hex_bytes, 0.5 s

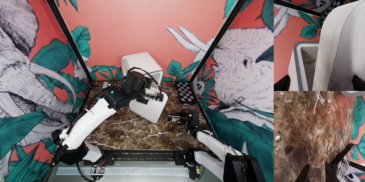R 333 725 349, -16 64 75, 0 -76 65, 21. L 80 409 353, 62 49 61, -15 84 -52, 96. Camera 790, 1 77 64, 100 -1 0

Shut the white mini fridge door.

8028207FC7EB80480AC7A6D4676AC689D58E6E1000
